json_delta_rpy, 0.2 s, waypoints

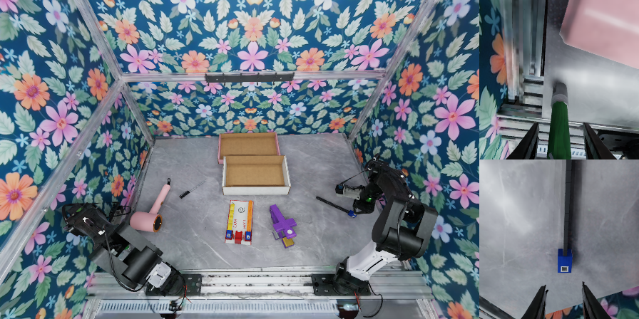R 272 -434 72, -2 -1 -100, 88 -48 -1, 37. L 126 508 92, 0 0 -100, 16 -99 0, 44. Camera -107 50 910, 61 1 -79, 0 -100 -2

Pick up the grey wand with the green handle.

{"right": {"position": {"x": 2.7, "y": -0.2, "z": -0.7}, "rotation": {"roll": 0.5, "pitch": -1.5, "yaw": -1.6}, "grip": 0.39}, "left": {"position": {"x": 0.1, "y": -0.2, "z": 0.1}, "rotation": {"roll": 0.0, "pitch": -0.1, "yaw": 0.0}, "grip": 0.47}}
